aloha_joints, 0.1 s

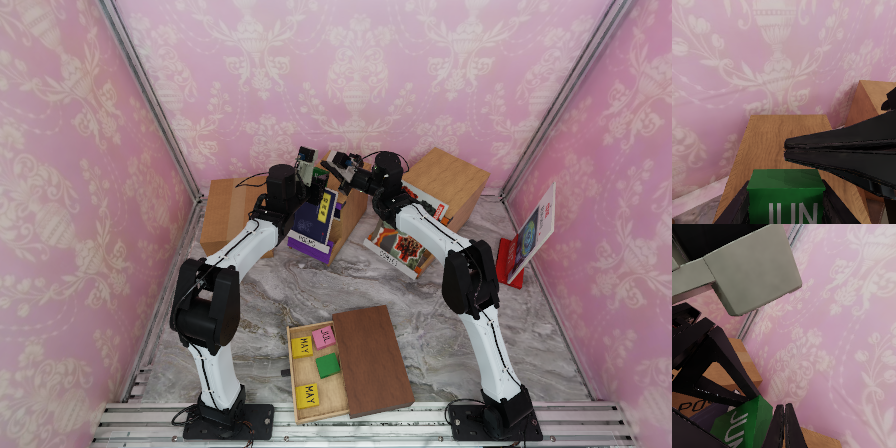R joints 28 137 122 18 -33 -29, 560 92 309, 50 87 5, 73 -45 51, 0. L joints -16 108 84 12 11 3, 551 110 280, 87 -45 -20, -46 -89 -1, 46. Camera -122 61 885, 63 0 -77, 0 -100 0
[-0.277, 1.879, 1.464, 0.212, 0.195, 0.046, 0.50, 0.484, 2.385, 2.134, 0.316, -0.569, -0.499, 0.00]

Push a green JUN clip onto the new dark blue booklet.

[-0.275, 1.883, 1.426, 0.172, 0.206, 0.042, 0.00, 0.492, 2.374, 2.045, 0.377, -0.536, -0.514, 0.00]
